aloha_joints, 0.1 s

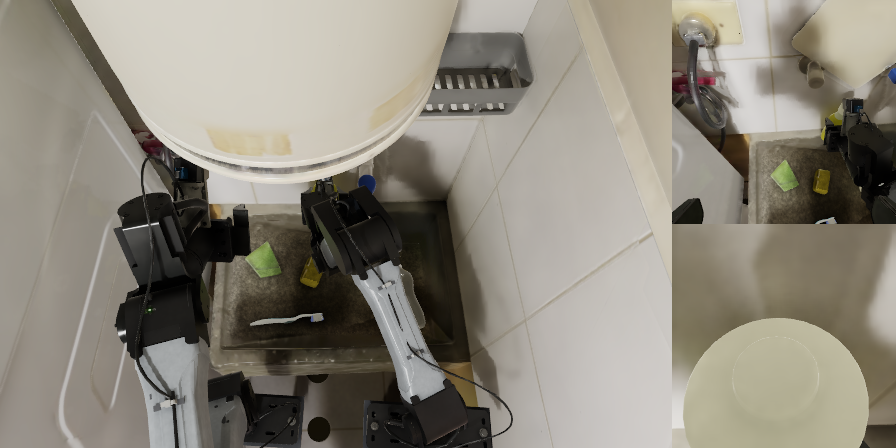R joints 28 158 73 57 22 10, 516 49 131, 90 6 -43, 7 -100 1, 60. L joints 19 45 43 -33 15 10, 273 201 478, 83 0 -56, 1 -100 1, 92. Camera -42 4 1097, 44 1 -90, 6 -100 1
[0.328, 0.784, 0.745, -0.577, 0.269, 0.175, 1.00, 0.491, 2.760, 1.282, 0.999, 0.386, 0.181, 0.65]

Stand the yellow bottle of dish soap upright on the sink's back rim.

[0.328, 0.784, 0.745, -0.577, 0.269, 0.175, 1.00, 0.485, 2.795, 1.341, 0.983, 0.374, 0.172, 0.53]
